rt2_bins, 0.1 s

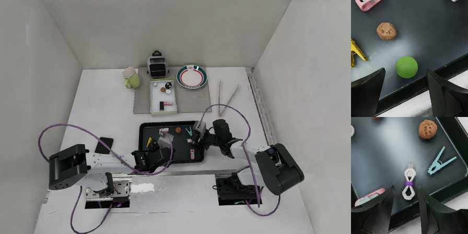R 221 -118 44, 36 76 -54, 89 -44 -4, 36. L 159 45 56, 68 -33 -66, -47 -88 -4, 63. Camera -160 4 969, 50 -2 -87, -3 -100 1

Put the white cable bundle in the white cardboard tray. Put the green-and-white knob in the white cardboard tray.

0 129 128 126 129 127 127 151 129 127 127 127 127 127 69
